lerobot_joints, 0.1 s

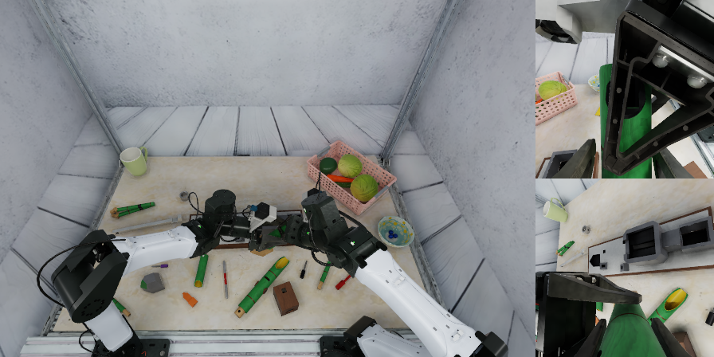R joints 34 60 56 -40 -6 47, 250 -118 230, 55 48 -68, 0 -82 -57, 39. L joints -44 99 58 25 47 15, 249 -107 217, -4 -98 -19, -100 5 -5, 52. Camera -127 -64 881, 65 0 -76, -1 -100 0
{"right_j1.pos": 34.1, "right_j2.pos": 59.5, "right_j3.pos": 55.8, "right_j4.pos": -39.5, "right_j5.pos": -5.9, "right_j6.pos": 46.7, "right_grip.pos": 43, "left_j1.pos": -43.7, "left_j2.pos": 99.0, "left_j3.pos": 57.6, "left_j4.pos": 25.3, "left_j5.pos": 47.3, "left_j6.pos": 14.8, "left_grip.pos": 56}

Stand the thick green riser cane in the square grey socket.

{"right_j1.pos": 34.1, "right_j2.pos": 59.3, "right_j3.pos": 56.2, "right_j4.pos": -38.9, "right_j5.pos": -6.1, "right_j6.pos": 46.5, "right_grip.pos": 0, "left_j1.pos": -43.6, "left_j2.pos": 99.1, "left_j3.pos": 57.3, "left_j4.pos": 25.0, "left_j5.pos": 47.4, "left_j6.pos": 14.7, "left_grip.pos": 57}
